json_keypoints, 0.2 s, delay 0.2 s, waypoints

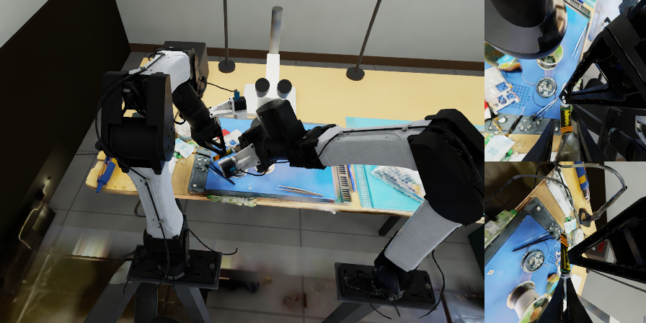R 270 117 118, 42 66 -62, 47 42 77, 5. L 265 161 124, -17 -50 -85, -91 -25 33, 33. Camera -236 63 722, 61 5 -79, 9 -100 0
{"right": {"points": [219.4, 38.1, 191.9, 264.1, 112.1, 107.7, 276.2, 122.8, 127.4]}, "left": {"points": [284.8, 221.3, 225.7, 240.5, 154.7, 132.3, 289.0, 167.9, 115.1]}}

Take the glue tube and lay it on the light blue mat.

{"right": {"points": [188.5, -47.4, 169.9, 243.7, 17.9, 85.1, 258.2, 20.3, 98.7]}, "left": {"points": [295.4, 202.7, 205.4, 260.9, 189.4, 89.0, 304.7, 178.9, 86.0]}}
